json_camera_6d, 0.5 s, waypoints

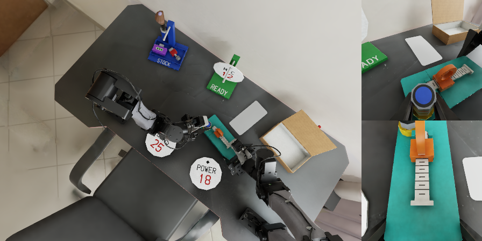R 217 131 925, -41 -38 83, 79 -60 12, 82. L 103 20 910, 92 -13 36, 22 95 -22, 28. Camera 952, 0 -19 -98
{"right": {"position": [0.217, 0.131, 0.925], "rotation": [-0.453, -0.706, -0.545, 0.791, -0.600, 0.120], "gripper": 0.082}, "left": {"position": [0.103, 0.020, 0.910], "rotation": [0.316, -0.283, -0.905, 0.221, 0.950, -0.219], "gripper": 0.028}}

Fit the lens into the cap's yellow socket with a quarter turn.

{"right": {"position": [0.218, 0.136, 0.928], "rotation": [-0.459, -0.717, -0.524, 0.789, -0.600, 0.130], "gripper": 0.065}, "left": {"position": [0.100, 0.032, 0.899], "rotation": [0.307, -0.078, -0.948, -0.342, 0.921, -0.187], "gripper": 0.011}}
